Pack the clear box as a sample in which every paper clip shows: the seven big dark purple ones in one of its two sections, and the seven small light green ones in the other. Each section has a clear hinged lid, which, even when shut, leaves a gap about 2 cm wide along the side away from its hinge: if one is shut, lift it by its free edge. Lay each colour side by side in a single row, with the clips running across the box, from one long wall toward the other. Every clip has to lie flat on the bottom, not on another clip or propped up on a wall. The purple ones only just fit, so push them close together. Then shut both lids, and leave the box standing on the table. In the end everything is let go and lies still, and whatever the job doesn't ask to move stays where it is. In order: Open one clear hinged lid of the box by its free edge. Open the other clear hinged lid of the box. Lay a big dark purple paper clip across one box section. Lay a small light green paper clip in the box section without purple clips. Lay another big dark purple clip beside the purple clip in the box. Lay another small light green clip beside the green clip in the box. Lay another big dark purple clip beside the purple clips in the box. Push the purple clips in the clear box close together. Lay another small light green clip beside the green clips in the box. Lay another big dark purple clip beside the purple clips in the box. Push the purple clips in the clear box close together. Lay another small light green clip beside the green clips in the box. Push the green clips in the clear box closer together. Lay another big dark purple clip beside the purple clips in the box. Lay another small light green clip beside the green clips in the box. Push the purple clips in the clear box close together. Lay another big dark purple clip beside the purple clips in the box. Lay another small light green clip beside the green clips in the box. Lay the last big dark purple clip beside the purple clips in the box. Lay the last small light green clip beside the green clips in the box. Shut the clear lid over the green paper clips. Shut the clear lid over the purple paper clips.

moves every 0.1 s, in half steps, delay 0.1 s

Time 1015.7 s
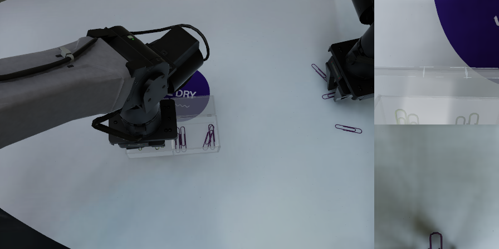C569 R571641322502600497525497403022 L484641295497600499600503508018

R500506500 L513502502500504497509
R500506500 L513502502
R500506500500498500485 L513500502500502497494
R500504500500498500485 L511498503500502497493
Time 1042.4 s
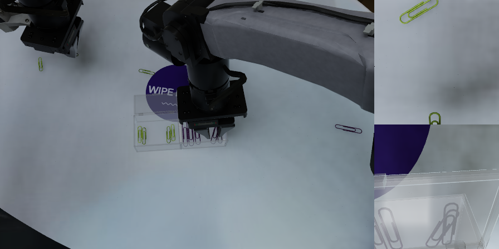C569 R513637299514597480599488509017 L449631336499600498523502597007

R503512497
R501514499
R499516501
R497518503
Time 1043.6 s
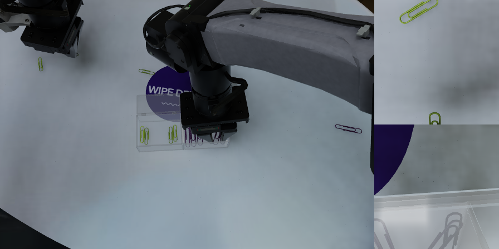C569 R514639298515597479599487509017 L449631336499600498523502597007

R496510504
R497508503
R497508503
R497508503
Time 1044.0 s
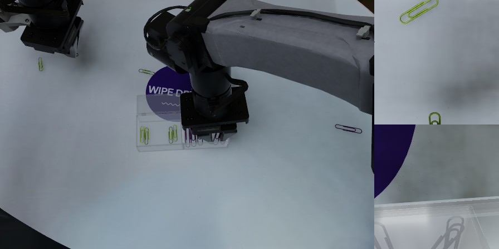C569 R514640298514597480599487509017 L449631336499600498523502597007

R497508503
R496506501
R496506501
R497506503
R497506503
R499506501
R499506501
R500506500
R500506500
R500506500
R499504501
R500504500
R500504500
R500504500
R500504500
R497504500499500499493
R494504500499500499493
R493504498499500499493
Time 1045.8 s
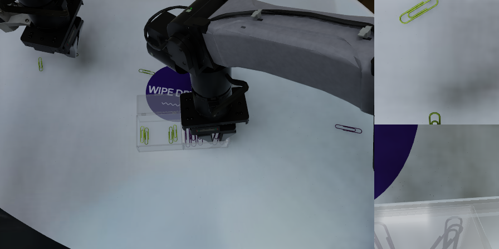C569 R514640298514597480599488509013 L449631336499600498523502597007

R492504500
R492506500
R491506503
R493506504
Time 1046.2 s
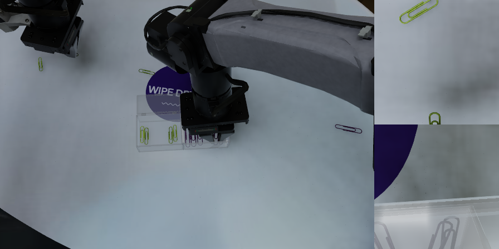C569 R514640298514597480599488509010 L449631336499600498523502597007

R493506504
R493506504
R493506504
R494506503
R496504501
R496506501
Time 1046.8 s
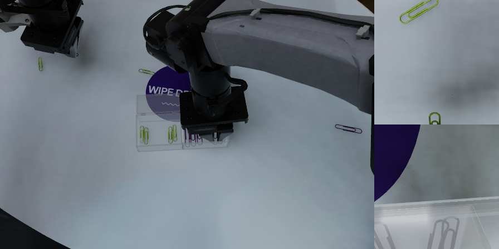C569 R514639298514597480599488509008 L449631336499600498523502597007

R497506500
R497506500
R497506500
R497506500
R497506500
R497506500
R497506500
R498492504
R498480507
R497466511507500499500
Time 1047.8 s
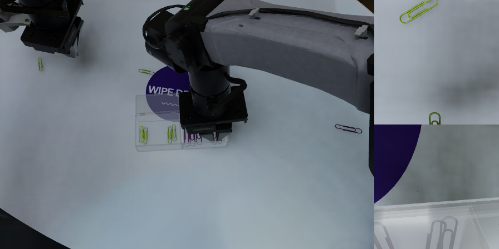C569 R513639298514597480599488508006 L449631336499600498523502597007

R496456510513498499500
R501438510521498496512
R504420513533496494513
R505410514537494495507
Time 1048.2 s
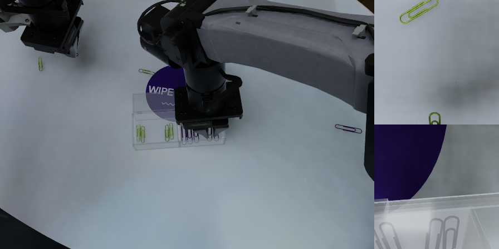C569 R511639300514598484599487508014 L449631336499600498523502597007

R505400517540494498500
R508410517531496501500
R512430513521498499500
R513450507514500498500
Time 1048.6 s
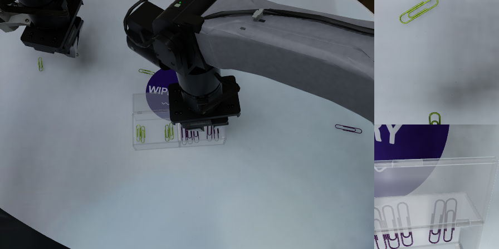C569 R510633302515599497598485509018 L449631336499600498523502597007

R513462505513500499500
R511466503511500500500
R511470500510500499500
R516470496509498497500
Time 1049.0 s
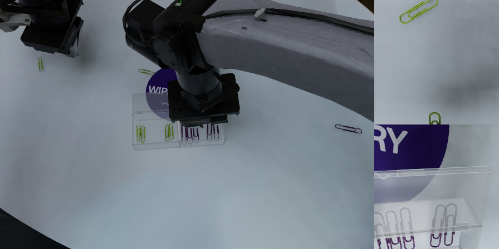C569 R510633303514599499599486508018 L449631336499600498523502597007

R519470493507498496500
R521468491506498494500
R520466492506498494500
R520466492506498494500
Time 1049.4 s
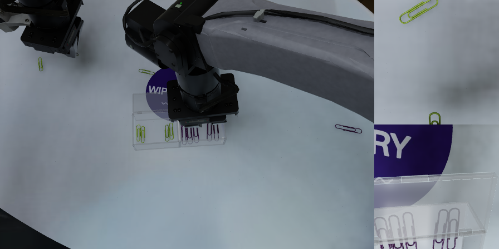C569 R509634304514599500599486508018 L449631336499600498523502597007

R520466492504498496500
R519466491
R517468492
R516478490
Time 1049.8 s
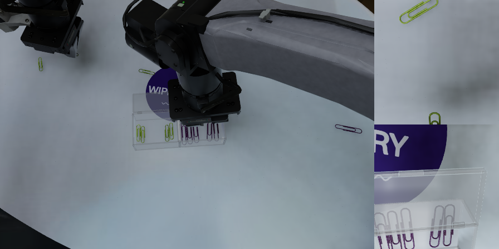C569 R510631304514599503599486508018 L449631336499600498523502597007

R513492490
R509504492
R506506494
R501506499
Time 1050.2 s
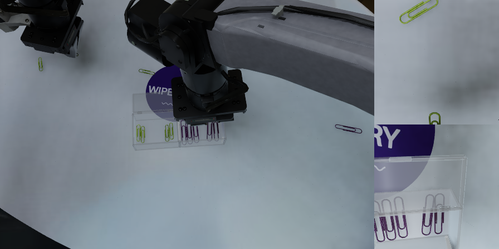C569 R512629303515599503598485508018 L449631336499600498523502597007

R500504500
R499504501
R499504501
R499504501
R499504501
R499504501
R499504501
R499504501
R499504501
R492504500500500506483
R486504500498502513482
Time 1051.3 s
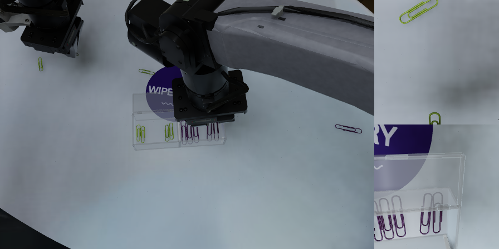C569 R512629302516599503598484509012 L449631336499600498523502597007

R483504500500502514495
R474500502499502523500
R464494506501502530500
R466490508502500528500
